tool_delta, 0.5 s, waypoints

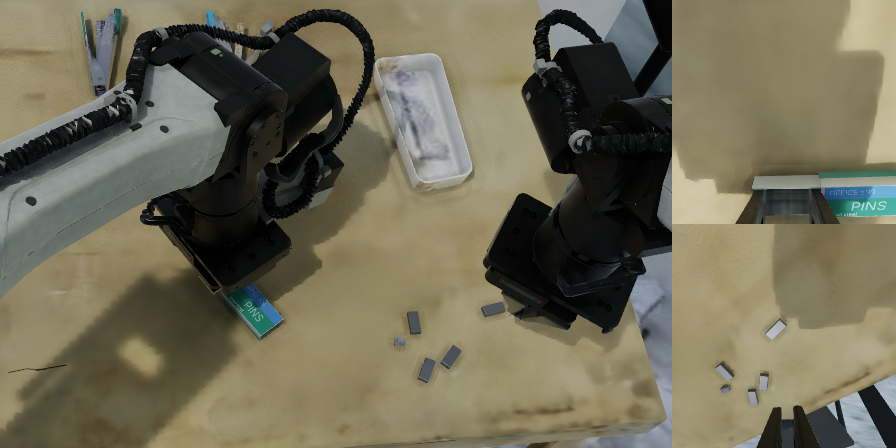R 241 621 307, -2 100 6, 88 5 -47, 8. L 0 688 355, 5 100 3, 64 -1 -77, 27. Camera 703, 12 85 51, 99 -14 0

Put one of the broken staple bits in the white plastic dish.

R579432503505505498496 L489498502500495505483
